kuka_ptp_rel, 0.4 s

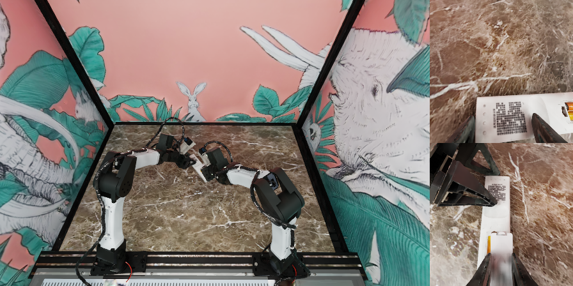R joints 36 108 66 -5 -1 -3, 393 -15 58, 53 41 -74, 63 -78 1, 24. L joints -20 125 79 -5 34 22, 472 70 27, 34 -68 -65, -80 -57 17, 64. Camera -119 -57 880, 63 0 -77, 1 -100 0

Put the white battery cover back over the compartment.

R: PTP_REL {A1 0.45, A2 2.46, A3 -0.56, A4 1.09, A5 0.34, A6 0.11}
R: GRIP(13.6)
L: PTP_REL {A1 0.10, A2 0.26, A3 0.29, A4 -0.69, A5 0.87, A6 0.53}
L: GRIP(63.5)
